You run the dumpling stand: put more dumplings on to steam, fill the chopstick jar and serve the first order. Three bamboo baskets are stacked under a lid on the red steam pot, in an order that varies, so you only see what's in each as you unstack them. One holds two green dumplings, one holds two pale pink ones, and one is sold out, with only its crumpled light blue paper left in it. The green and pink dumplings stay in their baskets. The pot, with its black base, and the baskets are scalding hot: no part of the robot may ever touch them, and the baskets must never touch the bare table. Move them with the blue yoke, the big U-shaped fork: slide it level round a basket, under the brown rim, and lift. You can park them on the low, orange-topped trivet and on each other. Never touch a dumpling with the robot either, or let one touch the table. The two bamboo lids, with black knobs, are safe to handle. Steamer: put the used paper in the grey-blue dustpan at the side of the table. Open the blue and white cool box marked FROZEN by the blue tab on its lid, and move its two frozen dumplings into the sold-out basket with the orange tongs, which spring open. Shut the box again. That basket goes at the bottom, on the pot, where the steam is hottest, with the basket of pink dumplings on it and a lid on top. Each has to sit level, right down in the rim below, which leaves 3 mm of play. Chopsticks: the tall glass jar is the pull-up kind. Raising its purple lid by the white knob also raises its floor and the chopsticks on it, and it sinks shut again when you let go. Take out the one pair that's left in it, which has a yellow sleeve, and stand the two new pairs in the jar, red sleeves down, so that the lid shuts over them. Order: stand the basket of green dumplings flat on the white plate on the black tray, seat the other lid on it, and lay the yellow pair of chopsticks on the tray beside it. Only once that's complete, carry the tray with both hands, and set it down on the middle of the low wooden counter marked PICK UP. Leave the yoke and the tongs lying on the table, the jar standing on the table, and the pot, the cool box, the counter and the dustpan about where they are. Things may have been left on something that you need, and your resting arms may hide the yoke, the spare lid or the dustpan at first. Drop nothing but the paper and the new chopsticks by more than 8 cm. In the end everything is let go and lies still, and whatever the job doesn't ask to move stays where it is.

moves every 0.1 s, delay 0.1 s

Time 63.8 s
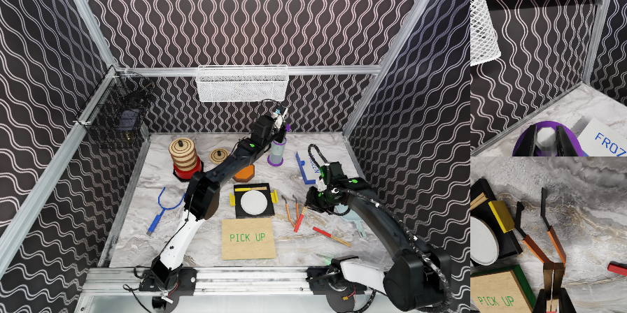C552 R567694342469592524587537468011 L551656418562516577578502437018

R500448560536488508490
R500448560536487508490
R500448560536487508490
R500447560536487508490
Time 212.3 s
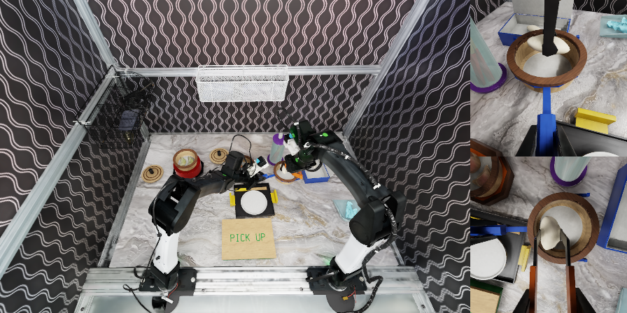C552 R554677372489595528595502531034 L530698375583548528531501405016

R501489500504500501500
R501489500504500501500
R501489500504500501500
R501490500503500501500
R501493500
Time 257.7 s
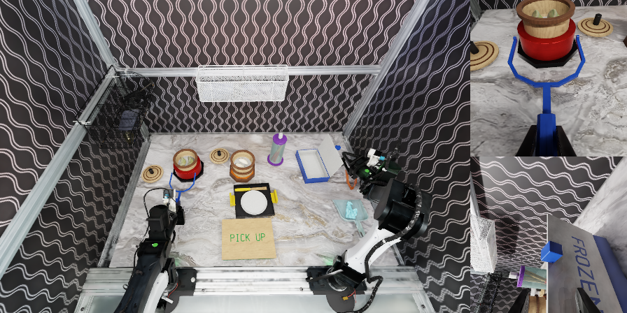C552 R617684397456512589531595503040 L438700346500547588600502498016

hold
R498501504500499504500
R496501508500498509500
R495501511499498515500
R496497513499498520500
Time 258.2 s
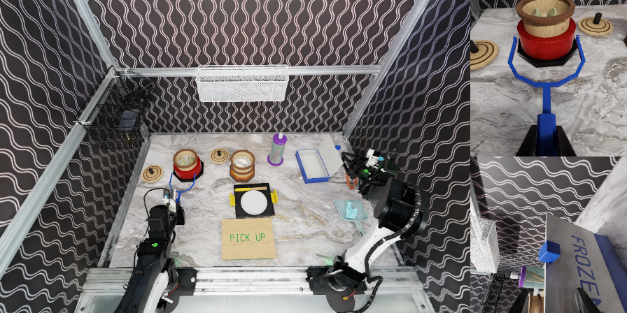C552 R616685397455510589526596502040 L438700346500548588600502498016

R499491516501500523500
R502487518502501525500
R502485518502501524500
R502483517502501523500
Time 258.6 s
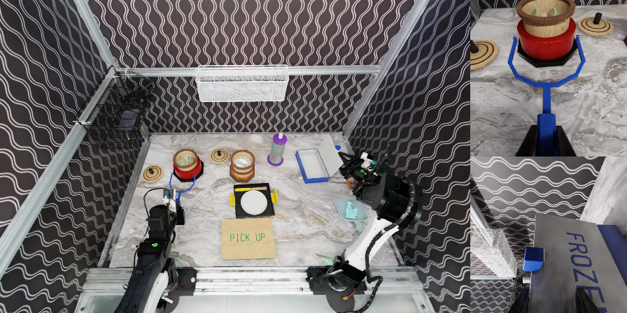C552 R614689401452503588503600498040 L438700346500548588600502498016

R502484518502502517500
R504485519502503512500
R504486516503503506500
R504488515503503503500
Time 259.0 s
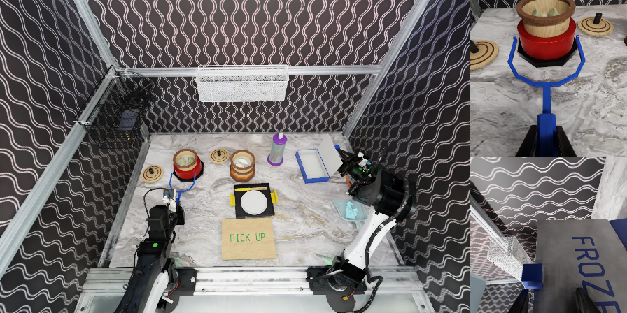C552 R613688405452496587485599496040 L438700346500548588600502499016

R504490514503503501500
R504490516503503500500
R504490517503503500500
R504492515502503500500
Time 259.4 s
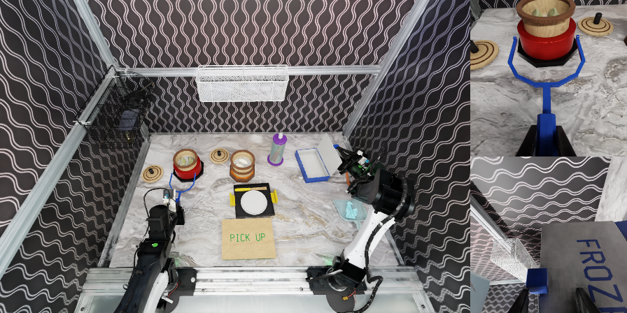C552 R612687407452495587483599497040 L438700346500548588600502499016

R505493510501503500500
R507494506500503500500
R507494505500503500500
R507494505500503500500
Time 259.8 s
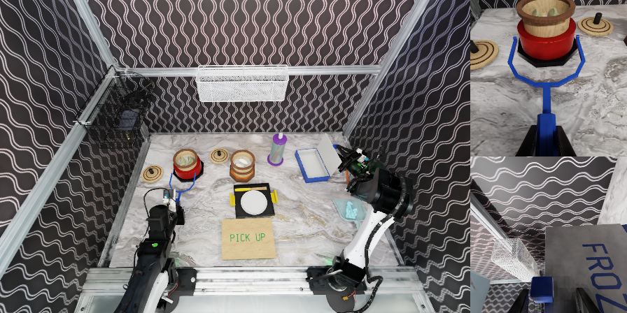C552 R612686408451494587484599498040 L438700346500548588600502499016

R507494505501503500500
R507493505501503500500
R507493505501503500472
R506493505501503500472
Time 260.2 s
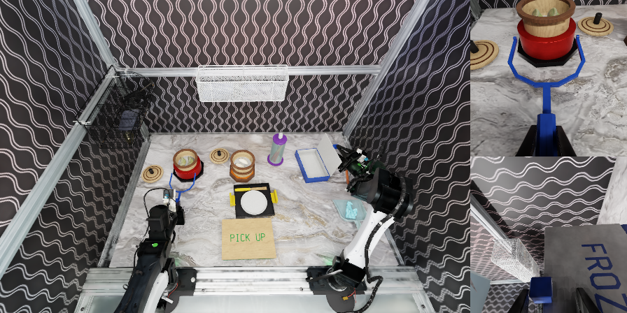C552 R612685409452494587484599498034 L438700346500548588600502499016

R505497504500502500485
R502502502498502501494
R502501502498502501494
R502501502499502501494
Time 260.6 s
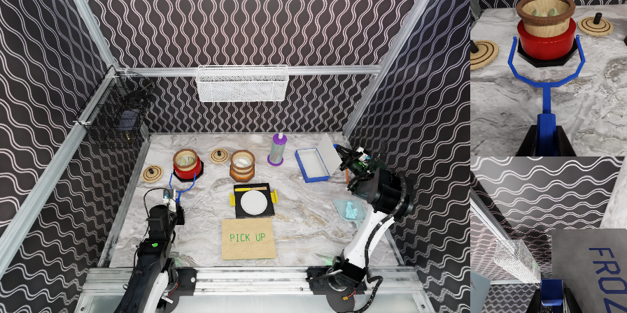C552 R613684409452493588484599500018 L438700346500548588600502499016

R502501501499501501504
R501501501
hold
hold
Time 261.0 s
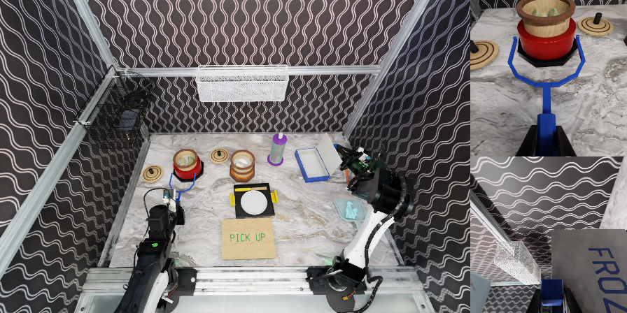C552 R614684410453493588484599499018 L438700346500548588600502499016

hold
R495498499500501496500
R490496499500501491500
R484496498500501485500
R478497496502500479500
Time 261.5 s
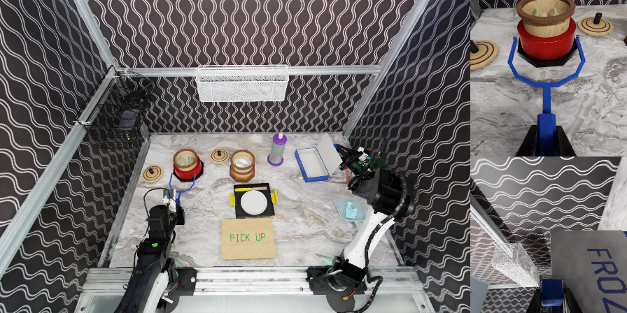C552 R613684410454496589487599498018 L438700346500548588600502499016

R475498494502499475500
R473500493503499473500
R473503493503498472500
R473505493503498472500
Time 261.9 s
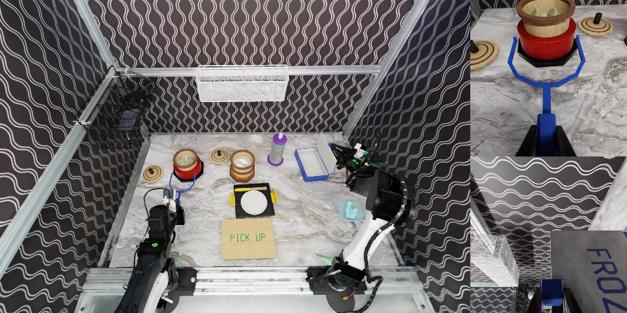C552 R607683410456505590509600499018 L438700346500548588600502499016

R474507493502498472500
R474509492502498471500
R475511492502498471500
R476513492502498472500
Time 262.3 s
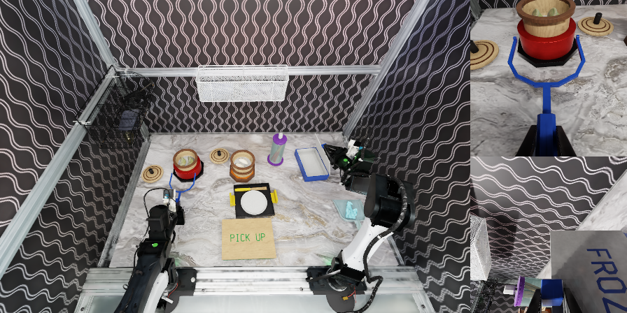C552 R599684409458515590536593502018 L438700346500548588600502499016

R478514492502498472500
R479515492502498472500
R480517492502498473500
R481518492502498473500
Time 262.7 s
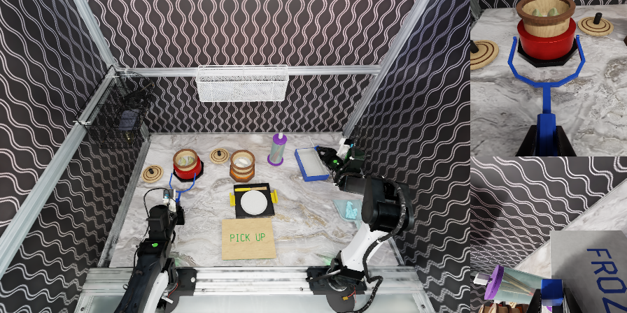C552 R592687408463524590561579504018 L438700346500548588600502499016

R483519492502498473500
R484519493502499473500
R485526495502499473500
R487531497502499473500
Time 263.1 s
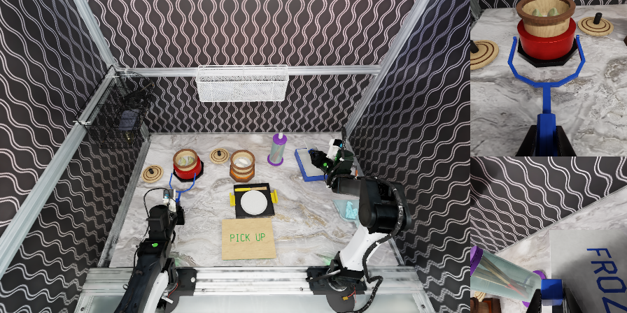C552 R586692407470531590580560507018 L438700346500548588600502499016

R489532497502499473500
R490531498502499472500
R492531498503500472500
R495529498503500474500
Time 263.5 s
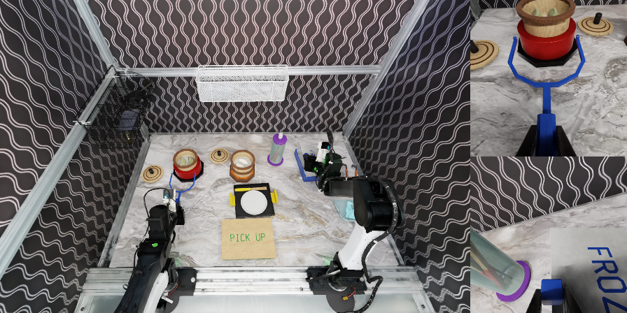C552 R581698407478536591593535508018 L438700346500548588600502499016

R498523498502500481500
R499520498502499485500
R498518497502499488500
R498517497502499489500
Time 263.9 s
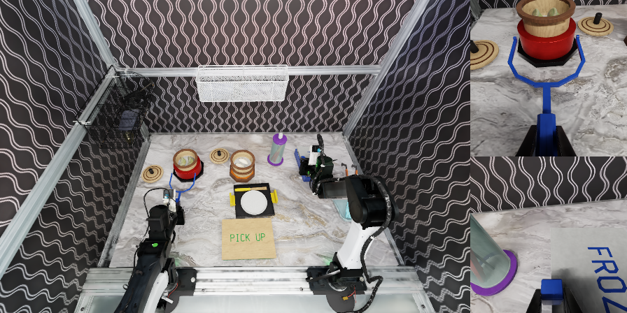C552 R579704407486539591598515509018 L438700346500548588600502499016

R499515497501499492500
R500513497501499492500
R500513498502499492500
R501509498502499493500
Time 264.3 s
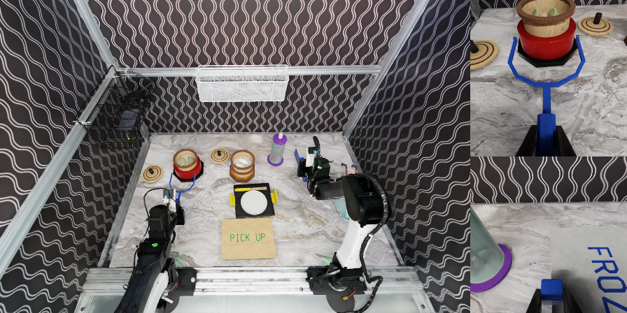C552 R578706407489539591599506509018 L438700346500548588600502499016

R502504499502499496500
R502502499502499499522
R501502499502499499522
R499501499502498500514
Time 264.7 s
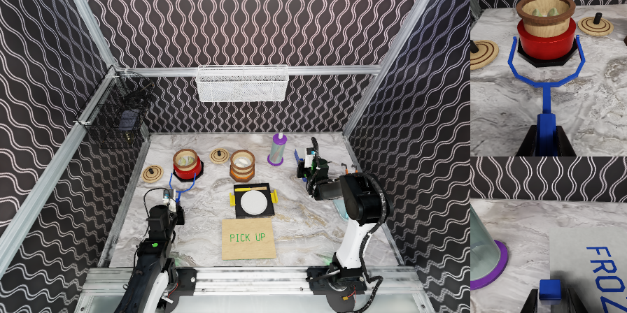C552 R578708407492540591600502508032 L438700346500548588600502499016

R498500499503497501500
R498500499503497501500
R497500500503497501500
R496498500503497501500
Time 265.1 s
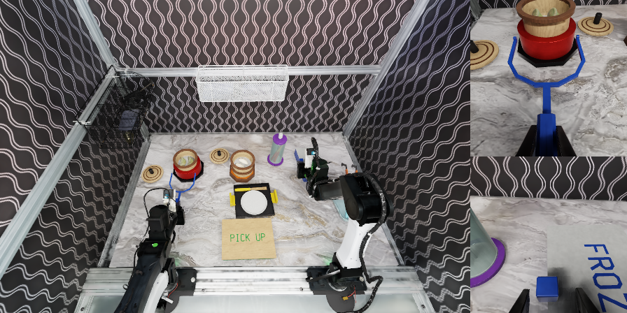C552 R579708406493541591600501508039 L438700346500548588600502499016

R496496502504497501500
R497496502503497501500
R498497502502498501500
R500498501
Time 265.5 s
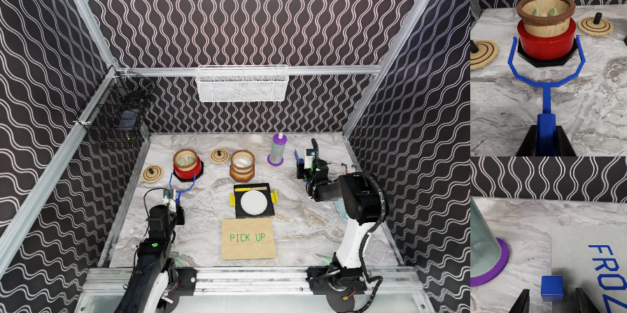C552 R578708406490539592599501510039 L438700346500548588600502499016

hold
hold
hold
hold
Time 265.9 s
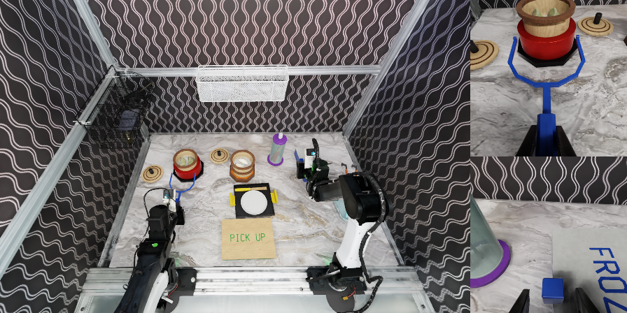C552 R578708406489538592599502511039 L438701346500548588600502499016

hold
L500500504
L501499507
L501498510
L501494513
L501487516505500500490
L501483518507500500490
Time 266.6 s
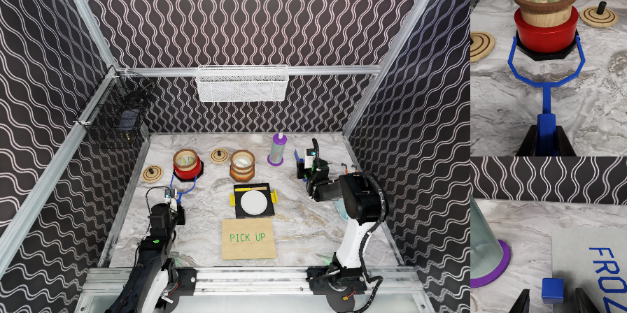C552 R578708406489538592599502511039 L438704347500552585600502498016

L501480520508500500490
L501478521508500500490
L501478518508500500490
L501477515508500500490
